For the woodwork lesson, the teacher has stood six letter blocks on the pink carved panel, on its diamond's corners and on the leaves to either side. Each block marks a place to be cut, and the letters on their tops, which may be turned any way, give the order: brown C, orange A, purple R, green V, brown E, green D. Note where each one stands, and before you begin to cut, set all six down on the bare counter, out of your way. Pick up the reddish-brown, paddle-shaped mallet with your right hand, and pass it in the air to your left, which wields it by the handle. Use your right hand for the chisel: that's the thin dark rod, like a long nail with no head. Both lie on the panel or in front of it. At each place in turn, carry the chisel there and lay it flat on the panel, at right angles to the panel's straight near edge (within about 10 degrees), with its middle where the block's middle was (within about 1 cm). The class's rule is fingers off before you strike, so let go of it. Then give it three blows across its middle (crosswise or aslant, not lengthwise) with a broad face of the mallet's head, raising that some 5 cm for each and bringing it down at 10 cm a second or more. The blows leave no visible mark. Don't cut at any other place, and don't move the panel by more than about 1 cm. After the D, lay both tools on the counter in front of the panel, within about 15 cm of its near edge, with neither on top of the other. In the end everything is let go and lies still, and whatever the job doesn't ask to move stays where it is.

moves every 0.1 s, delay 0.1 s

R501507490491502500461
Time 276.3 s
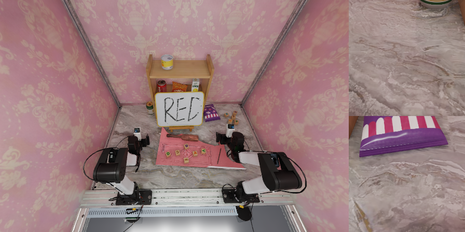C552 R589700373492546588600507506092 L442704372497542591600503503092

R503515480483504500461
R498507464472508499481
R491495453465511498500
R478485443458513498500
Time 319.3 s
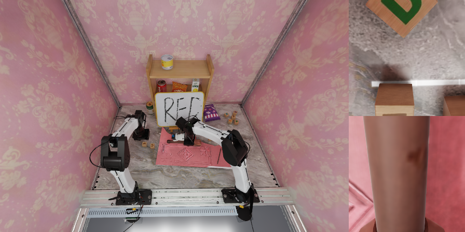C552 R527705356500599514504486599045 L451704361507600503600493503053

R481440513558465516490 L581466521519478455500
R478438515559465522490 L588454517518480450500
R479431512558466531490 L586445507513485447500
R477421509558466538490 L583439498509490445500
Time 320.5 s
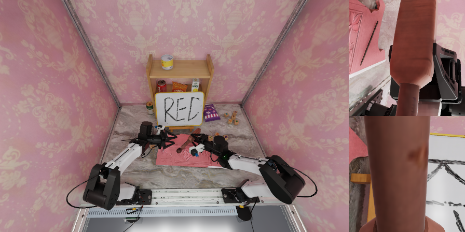C552 R530682353422520559503407535045 L507669339597524508521406526053

R495459494515494514490 L508480474500510490500
R495461494514496512490 L504486486502506494500
R498469496512497510490 L502489492503504496500
R499472497511498509490 L502491492503503497500
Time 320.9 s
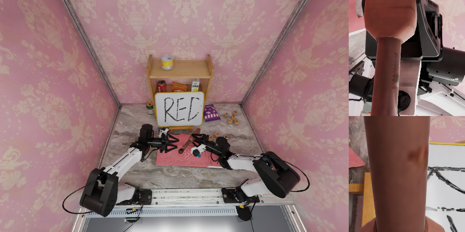C552 R529678352419512557508405531045 L509666334598518501517405527053

R499475497510499508490 L502492493503503497500
R500481498508500506490 L502492494504502497500
R501485499506500504490 L502494495503502498500
R500488500505500503490 L501496496502501498500
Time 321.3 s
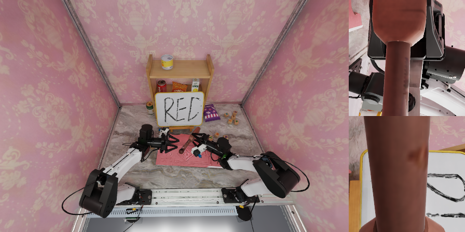C552 R529674351417505556512404527045 L509665333599516500516404525053

R500490500504500502490 L501498498
R501493500503501502490
R501497500
hold
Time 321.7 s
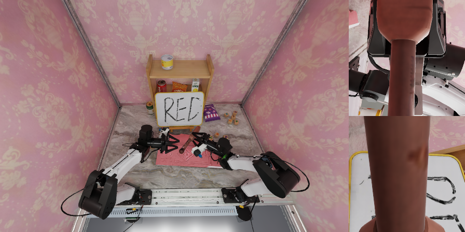C552 R529672351417501556514404523045 L509664332599515500514404524053

hold
hold
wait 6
L504499504502498500500
L508498507504496500500
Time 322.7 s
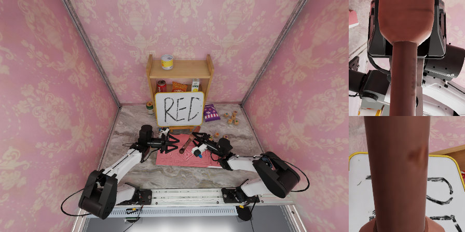C552 R529671351417501556514404523045 L510664332599515500514404524053

L517500507505495499500
L524503507504494499500
L526507505502495500500
L525508506501496500500
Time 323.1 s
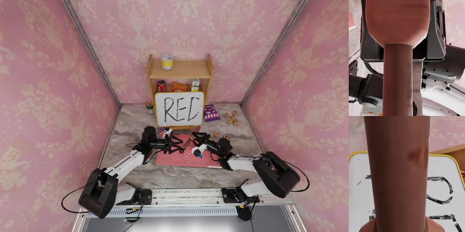C552 R529671351417501556514404523045 L515664331599514500514403521053

L517506506500497501500
L510505506
L504503507
L502502507
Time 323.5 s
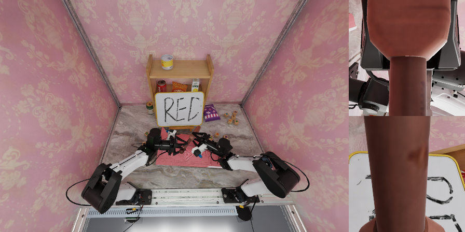C552 R529671351417501556514404523045 L521666330599515501515403521053

L501502506
L501503506
L501503505
L501503505
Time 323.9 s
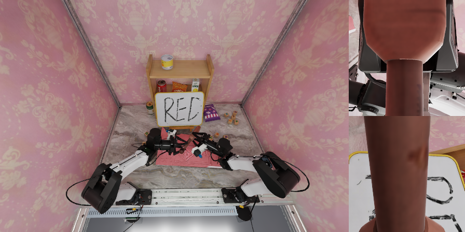C552 R529671351417501556514404523045 L521666331599515502514403521053

L501502504
L501501503
L501500502
hold
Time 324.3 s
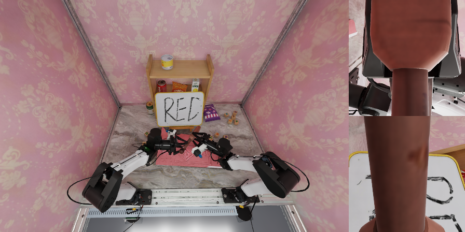C552 R529671351417501556514404523045 L521667332599516503515403521053

hold
hold
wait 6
L500498500500501500460
L500498500500501500460
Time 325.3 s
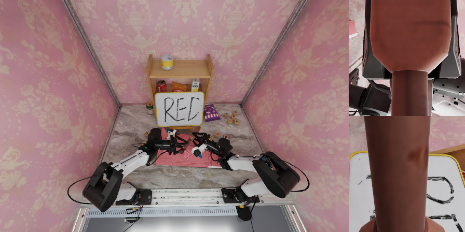C552 R529672351417501556514404523045 L521667332599516503515403521034

L500498500500501500466
L500499500500501500477
L500499500500501500477
L500499500500501500477
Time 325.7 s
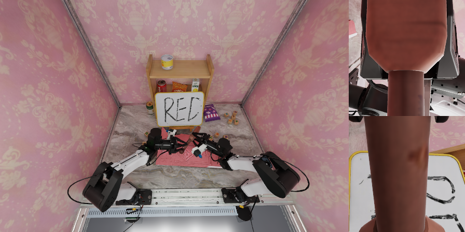C552 R529672351417502556514404524045 L521667332599516503515403521024

hold
hold
R499498500501499500526
R499498500501499500526
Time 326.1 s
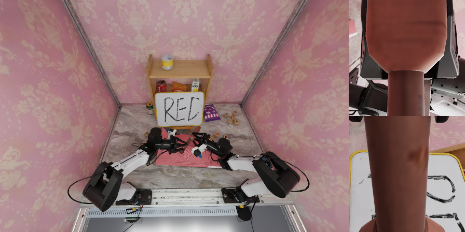C552 R529672351418502557514404524046 L521667332599516503515404522024

R499499499501499499523
R499502499 L500496500503500498490
R507506492497498498500 L500495500504500498490
R515508486496497498500 L500496500504500499490
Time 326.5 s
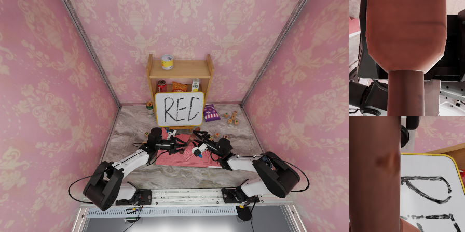C552 R529671351417500556515404523069 L521668332598517502516404524024

R528514480490499499500 L496500503509499501490
R538521478483502499500 L493504506514498503490
R534533490469507502500 L480514517527496509490
R527544502456511504500 L468522527537493514490
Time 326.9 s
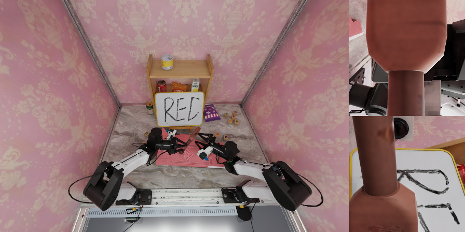C552 R537670346418501557517405526069 L520669332598519502518403517024

R519555513446514506500 L454527534546491520490
R518558518441518507500 L448528535551492525490
R519550519442522508500 L443531528551496530490
R521551516442525507500 L440534523549499534490
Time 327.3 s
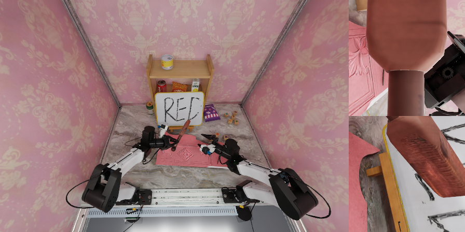C552 R542680349424521562528425560069 L506677343592531521535408483024

R524553509442528507500 L437537514546503538490
R527554503443530506500 L435538507543507541490
R530551497444532505500 L434539497538512544490
R532548493445534504500 L435541488534515546490
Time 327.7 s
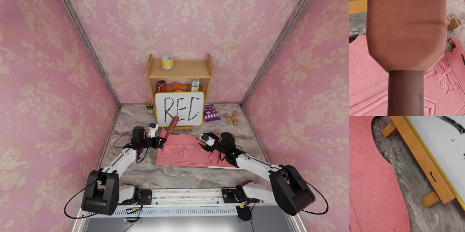C552 R547690355437547562550463578069 L486685351578548541563441449024

R534544487447536503500 L437540480527518545490
R536541481448538502500 L440538475523519544490
R538537474450540500474 L454529477514514533490
R540533469451542498474 L468521480507509522490
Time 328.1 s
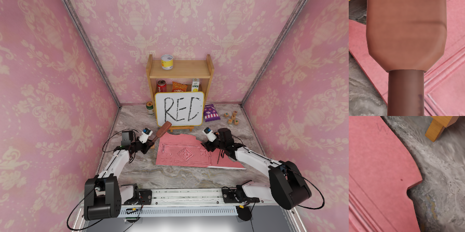C552 R556699355455573552578504562057 L463694349556565551571493430024

R541528464453543496487 L485515484502506512490
R543524459454544494500 L494511486499504506490
R544517454456545491500 L499509487498503502490
R545512450457546489500 L500508488497501500490
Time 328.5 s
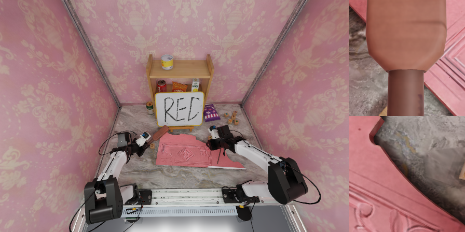C552 R564703350473590534595520522044 L459696348552569551567504426024

R545504448460546487500 L501508488496500499490
R545498447462545485500 L502507488496500499490
R539495453467538485500 L502506490496500499490
R533493459473531487500 L501503494497500499490
